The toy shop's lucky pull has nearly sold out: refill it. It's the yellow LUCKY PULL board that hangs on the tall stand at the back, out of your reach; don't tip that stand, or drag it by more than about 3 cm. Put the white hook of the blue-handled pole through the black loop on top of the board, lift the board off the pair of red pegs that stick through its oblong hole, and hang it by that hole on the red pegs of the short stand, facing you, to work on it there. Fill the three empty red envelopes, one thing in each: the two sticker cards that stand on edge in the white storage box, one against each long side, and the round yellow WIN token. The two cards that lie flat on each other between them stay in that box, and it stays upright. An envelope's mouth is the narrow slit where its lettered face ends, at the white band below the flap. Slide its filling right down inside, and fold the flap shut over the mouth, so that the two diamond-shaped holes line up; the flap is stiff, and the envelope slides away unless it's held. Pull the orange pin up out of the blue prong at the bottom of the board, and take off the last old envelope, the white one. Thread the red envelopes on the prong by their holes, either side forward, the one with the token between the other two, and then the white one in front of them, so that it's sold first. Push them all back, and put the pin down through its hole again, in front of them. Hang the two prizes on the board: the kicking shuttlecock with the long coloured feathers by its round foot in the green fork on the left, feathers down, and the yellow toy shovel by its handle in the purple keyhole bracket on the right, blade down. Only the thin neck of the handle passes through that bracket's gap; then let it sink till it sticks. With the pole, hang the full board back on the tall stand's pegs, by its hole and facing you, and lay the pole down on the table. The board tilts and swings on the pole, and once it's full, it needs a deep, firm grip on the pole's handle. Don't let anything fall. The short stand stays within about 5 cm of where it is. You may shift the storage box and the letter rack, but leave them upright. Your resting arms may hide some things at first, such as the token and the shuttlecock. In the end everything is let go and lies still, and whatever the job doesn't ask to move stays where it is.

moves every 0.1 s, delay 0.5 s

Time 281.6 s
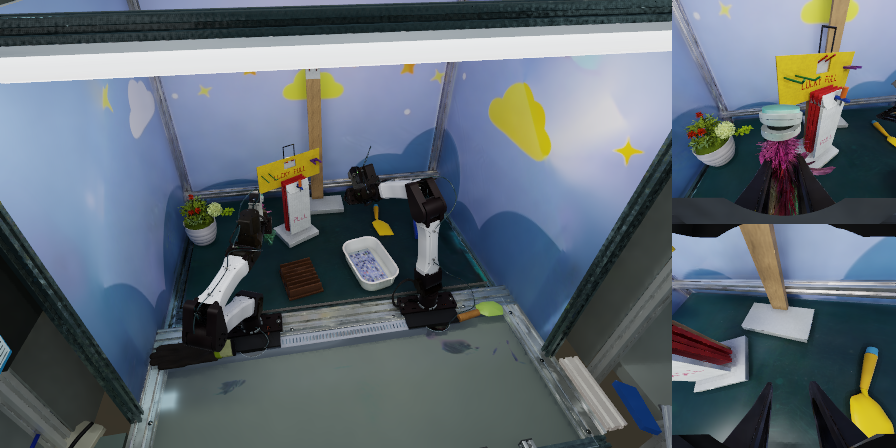C539 R514724573456561566589517542040 L434696512493509599600507507025

R532524514484511492500 L518469505527499497500
R534526513483512491500 L520465503530500496500
R530523512485510492500 L517464500529501495500
R533526511483511491500 L507472503523501496500
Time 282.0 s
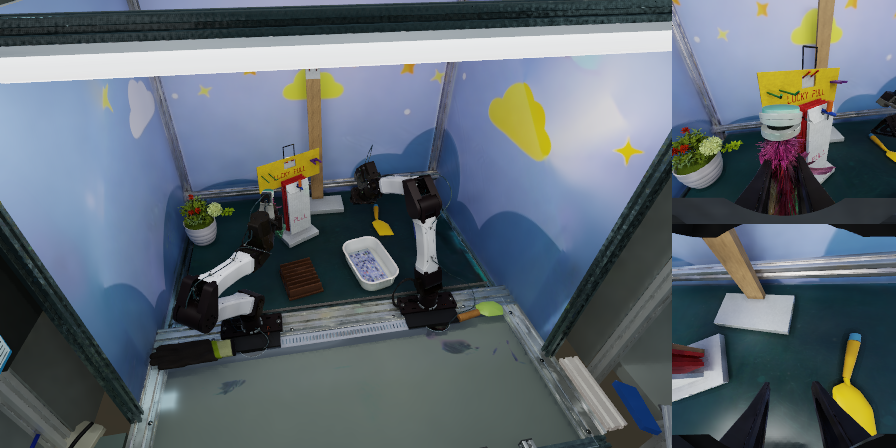C539 R523732579468573560594516530046 L443694518494493600599508506025

R535528509482512490500 L495472505520501495500
R530523508484510491500 L494476505516502495500
R529522507486510492500 L490481507511500496500
R526519506487509493500 L489483504508500497500
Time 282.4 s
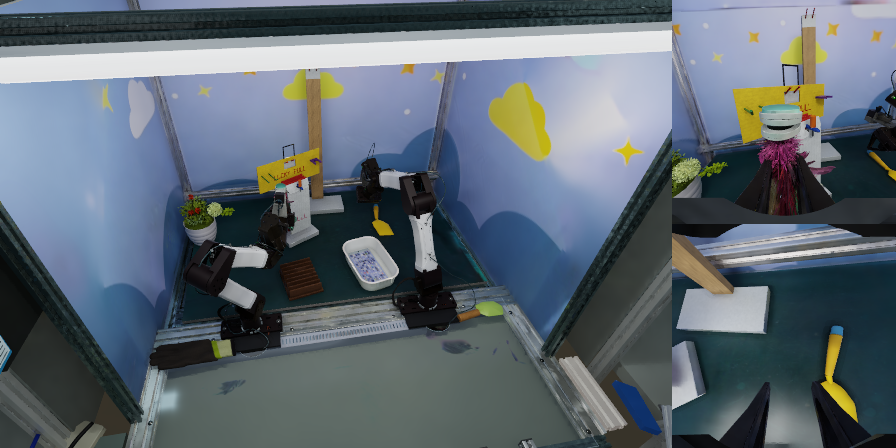C539 R531738586479582553597513518046 L454693525498478597599511505025

R522515509489508495500 L487486504507499497500
R521514507490507495500 L489491504505499497500
R517512501491505496500 L493494502504500497500
R513510500493504496500 L496492499504500497500
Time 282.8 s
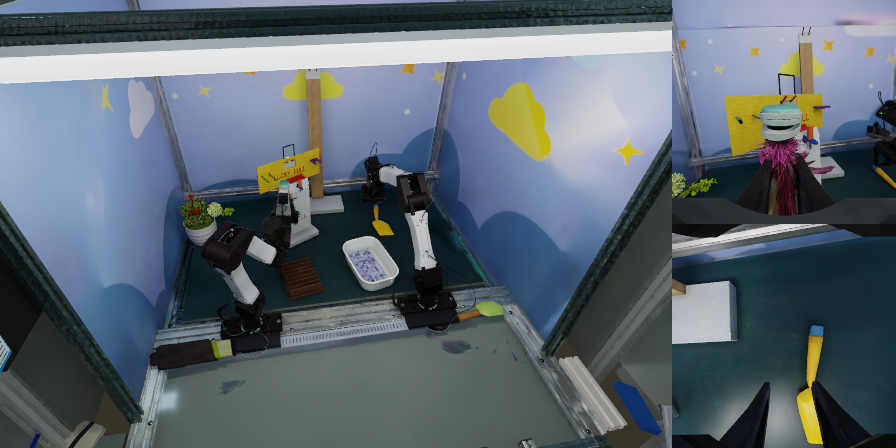C539 R539744592490589544599508507046 L455691530498467594599510506024

R510508501495503497500 L497490498504501497500
R508507503497502497500 L497491498504501498500
R508508504497502497500 L498492497503500498500
R509508505497502497500 L498493497503500498500
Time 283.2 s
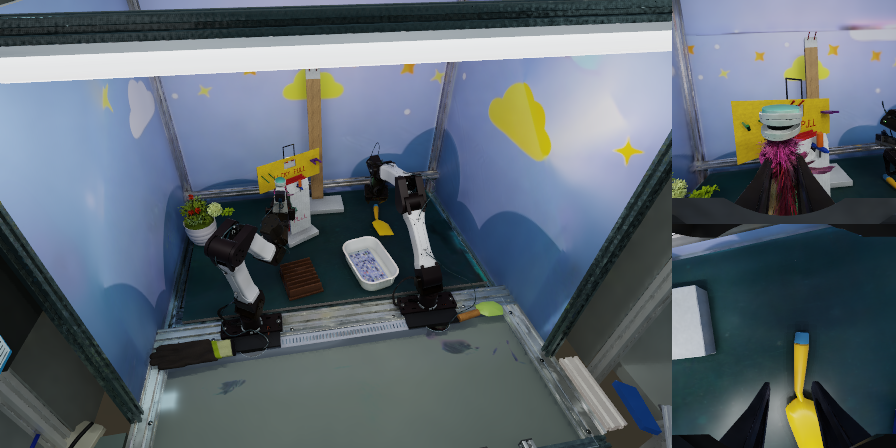C539 R544747597496592538600505500046 L451690532495464593599509508024

R509508507497502498500 L498493497503500498500
R509507504497502498500 L498494497503500498500
R508507501497502498500 L499496498
R507506497497501498500 L499497499
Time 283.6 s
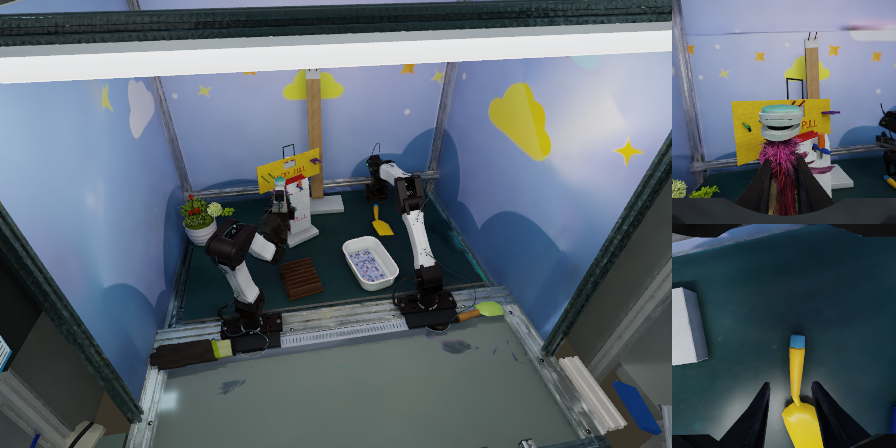C539 R545749598497593536600503499046 L451690533495463593599509508024

R506505497497501498500
R506505497497501498500
R506505497497501498500
R506505498498501498500 L500501500499500500505
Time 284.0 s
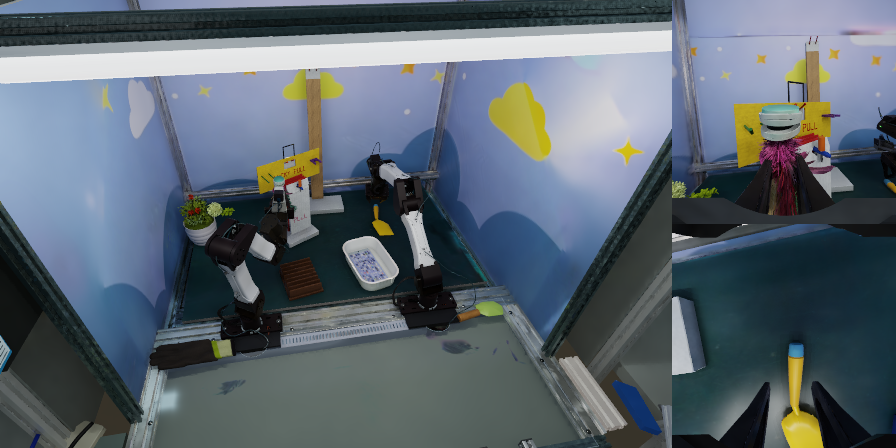C539 R545749601498593537600503498046 L451689532495462592599507508024

R505504499
R503502499
hold
hold
